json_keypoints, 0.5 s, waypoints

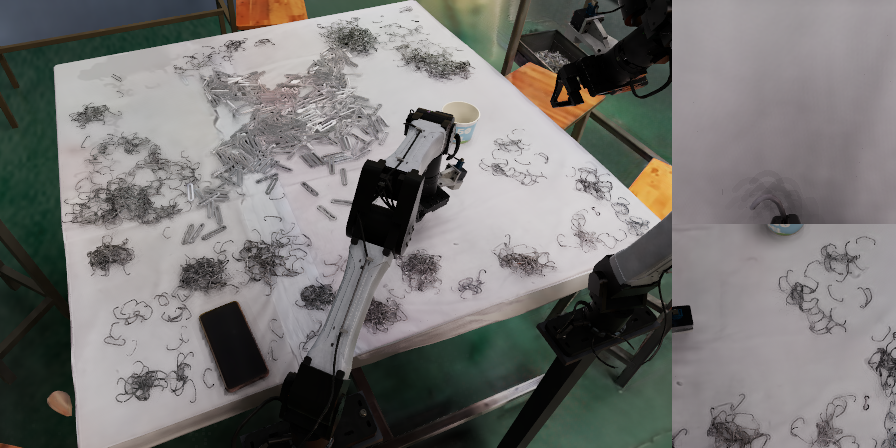R 277 -325 323, 50 -1 -86, 0 -100 1, 95. L 355 -88 22, 2 -2 -100, -98 -22 -1, 3. Camera -293 356 847, 62 -25 -74, -36 -93 0
{"right": {"points": [216.0, -324.3, 426.3, 276.6, -267.6, 322.4, 276.5, -382.2, 323.0]}, "left": {"points": [352.7, -85.9, 142.4, 343.5, -90.6, 22.3, 366.1, -85.5, 22.6]}}

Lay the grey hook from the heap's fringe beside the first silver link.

{"right": {"points": [215.9, -324.2, 426.3, 276.5, -267.5, 322.4, 276.4, -382.1, 323.0]}, "left": {"points": [351.3, -86.8, 135.3, 341.4, -90.3, 15.4, 361.3, -86.0, 15.3]}}
